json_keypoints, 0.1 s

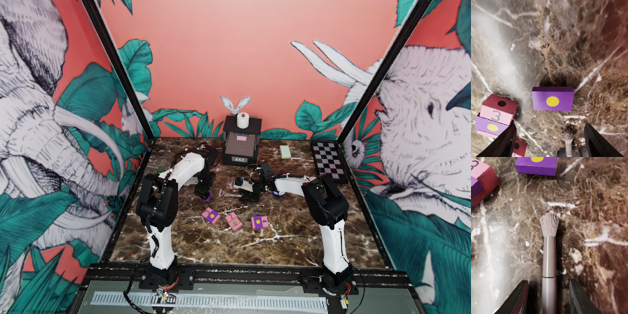R 351 27 14, 3 71 -70, 100 -4 -1, 40. L 339 189 69, -2 0 -100, 98 -17 -2, 73. Camera -115 53 863, 64 1 -77, 2 -100 1
{"right": {"points": [348.4, -58.0, 97.9, 321.4, 28.7, 13.8, 381.6, 26.1, 13.4]}, "left": {"points": [341.7, 188.2, 189.3, 385.0, 180.5, 68.4, 293.4, 196.7, 70.3]}}

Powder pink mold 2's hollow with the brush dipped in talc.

{"right": {"points": [348.3, -57.9, 98.9, 341.3, 28.0, 14.8, 361.2, 27.2, 14.6]}, "left": {"points": [343.5, 192.8, 173.0, 387.8, 184.3, 52.2, 295.4, 202.0, 53.8]}}
